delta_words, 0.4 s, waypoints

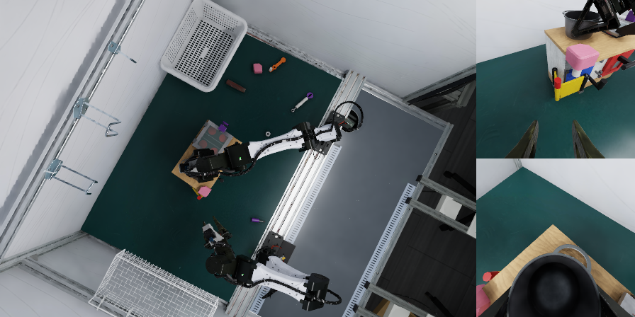R -163 1158 17, -68 72 -11, -17 0 99, 76. L -107 1194 -193, -46 43 78, 87 1 50, 40. Camera 1378, 0 100 4, 100 0 0

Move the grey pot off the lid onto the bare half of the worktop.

R right 1 down 2 away 1 tipaway 0 close 41 L right 0 tipaway 0 open 1
